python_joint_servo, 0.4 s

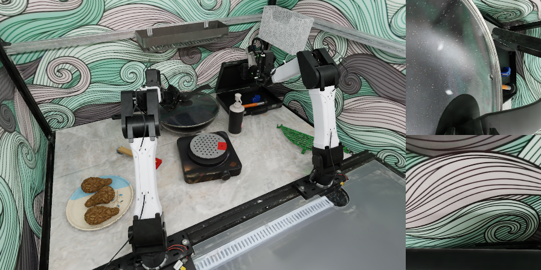R joints -5 121 80 28 -2 0, 616 -354 191, 98 -5 -20, -5 -100 0, 40. L joints -19 135 111 -14 37 -47, 554 7 132, 40 -77 -49, -5 -55 83, 25. Camera -291 292 665, 70 -32 -64, -42 -91 -1
right.servo_j([-0.083, 2.107, 1.405, 0.487, -0.029, 0.000])
right.gripper.move(0.040)
left.servo_j([-0.334, 2.365, 1.938, -0.246, 0.640, -0.821])
left.gripper.move(0.025)

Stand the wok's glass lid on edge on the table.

right.servo_j([-0.077, 2.120, 1.445, 0.504, -0.024, 0.007])
left.servo_j([-0.334, 2.365, 1.938, -0.246, 0.640, -0.819])
left.gripper.move(0.024)
